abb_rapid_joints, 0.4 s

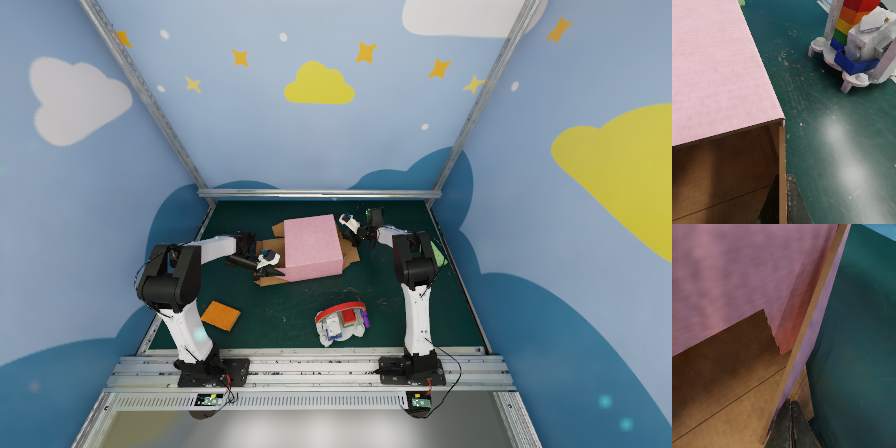R joints 10 134 89 -8 -47 -39, 509 -103 26, 30 78 -55, 92 -40 -6, 0. L joints -5 114 67 -52 63 99, 302 134 67, -14 -88 -45, -99 14 3, 3. Camera -52 -56 800, 63 -2 -78, -1 -100 2
T_ROB_R: MoveAbsJ [9.7,133.8,88.9,-7.5,-46.7,-39.1], vmax, fine, tool0;
T_ROB_R: g_MoveTo 0.0;
T_ROB_L: MoveAbsJ [-4.8,114.3,66.9,-52.3,63.0,98.7], vmax, fine, tool0;
T_ROB_L: g_MoveTo 2.6;

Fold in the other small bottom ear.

T_ROB_R: MoveAbsJ [10.5,127.8,81.4,-4.7,-49.5,-41.9], vmax, fine, tool0;
T_ROB_L: MoveAbsJ [-4.8,114.3,66.9,-52.3,62.9,99.0], vmax, fine, tool0;
T_ROB_L: g_MoveTo 0.0;
